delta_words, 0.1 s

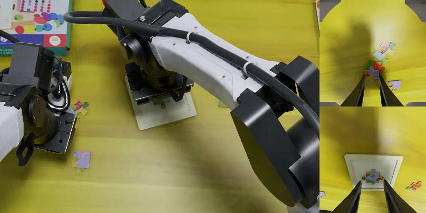R -13 826 291, 0 100 0, 96 0 28, 45. L -199 839 217, 4 99 10, 97 -1 -24, 28. Camera 853, -1 95 31, 100 2 0

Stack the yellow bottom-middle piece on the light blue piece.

R right 13 up 37 near 1 tipaway 2 tipleft 2 open 1 L right 4 up 13 away 4 tipaway 3 tipright 1 close 5
